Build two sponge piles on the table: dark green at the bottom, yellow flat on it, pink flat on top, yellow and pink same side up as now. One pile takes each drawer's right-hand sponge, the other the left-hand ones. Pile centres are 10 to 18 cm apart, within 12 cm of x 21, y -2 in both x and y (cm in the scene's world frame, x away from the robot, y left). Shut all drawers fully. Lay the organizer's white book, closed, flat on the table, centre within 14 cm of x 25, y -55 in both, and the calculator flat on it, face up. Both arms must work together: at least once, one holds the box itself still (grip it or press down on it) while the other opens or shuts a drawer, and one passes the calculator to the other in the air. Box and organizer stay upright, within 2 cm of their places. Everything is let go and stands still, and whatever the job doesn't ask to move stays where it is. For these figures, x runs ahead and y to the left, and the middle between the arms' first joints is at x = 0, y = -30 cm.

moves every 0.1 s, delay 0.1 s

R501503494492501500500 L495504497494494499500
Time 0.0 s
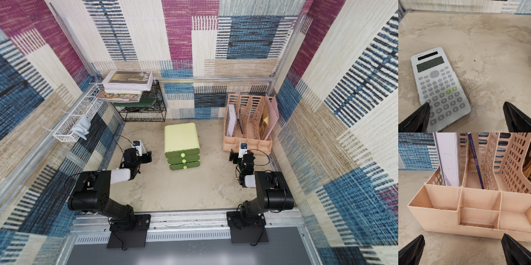C551 R567700379504529595600496497091 L408709380497555584600496506091

R501507489485501500500 L489508494488489498500
R499495502486501500500 L488502499488487498500
R498485518490501501500 L490494505491488498500
R496483529492501501500 L492490508493489498500
R497493519493501501500 L495494505495492498500
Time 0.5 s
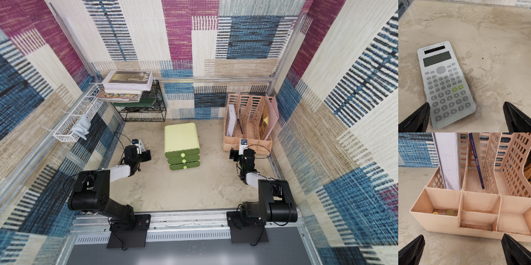C551 R567695382504537593600496498091 L406709381491562578599495516091

R496493518489502501500 L493498502492490498500
R495489519485502501500 L491502499489488497500
R495484521487502501500 L492502500489488497500
R495479519488502501500 L492502498489488498500
R495485514486502501500 L492504494488488498500
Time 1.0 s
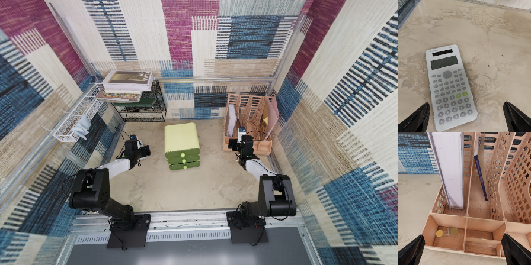C551 R565686393503544590600497498091 L403706384485568572596494526091

R494482516486502501500 L491504493488487498500
R496485512489501501500 L492503493490489499500
R496484511486502501500 L492502490489488499500
R495487509483502501500 L492502488487487499500
R494483511482502501500 L491500489487487499500
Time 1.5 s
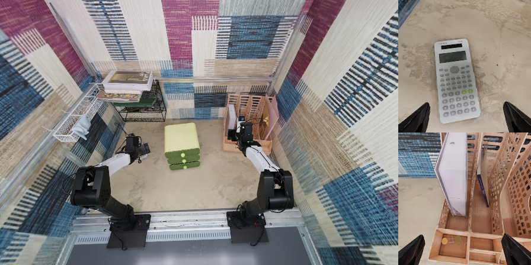C551 R563676401502554584600498499091 L401706383479575562592494538091

R495486507486501501500 L493499491490489500500
R497494501489502501500 L494501490492491500500
R498500499491501501500 L496502491493494501500
R497500500493501500500 L496501494495495501500
R497496503496501500500 L497499497496496501500
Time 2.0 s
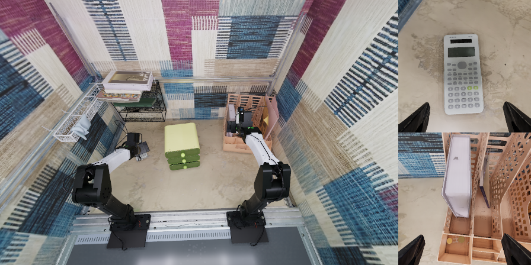C551 R561669405502563578600499498091 L400705382475580554588496547091

R497493504 L497498498497496501500
R498492505 L497497499497496501500
R498491505 L498497499498497501500
R498491505 L498498499498497501500
R499494504 L498499498498497502500
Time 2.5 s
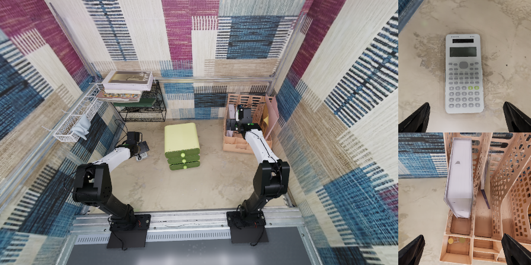C551 R560666407502564576600499499091 L399705382474581552587496549091

R499496502 L498498498498497502500
L498498499498498502500
L497498499498498502500
R500497502 L497499499
R500497502 L498500498
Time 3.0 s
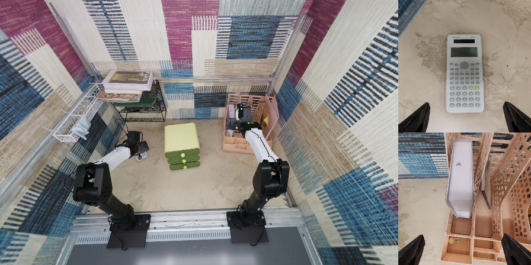C551 R560666407502565576600499499091 L399704382472581551586498551091

R500498502 L499501498
hold
hold
hold
hold
